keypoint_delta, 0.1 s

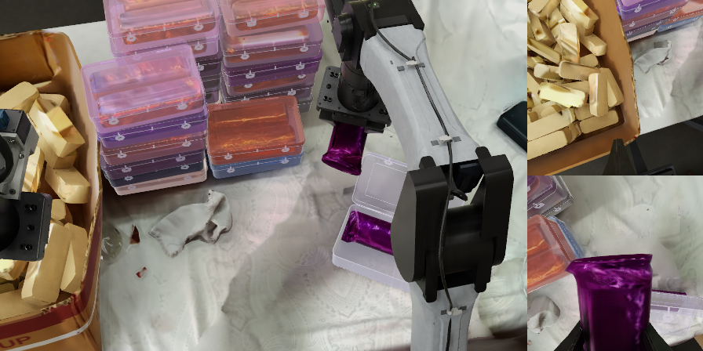R 128 754 569, 2 98 18, 96 3 -26, 42. L -259 631 335, 5 89 45, 100 0 -10, 0. Camera 929, 0 84 54, 100 0 0

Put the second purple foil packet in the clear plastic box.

R510490463489502461480501509 L500500500
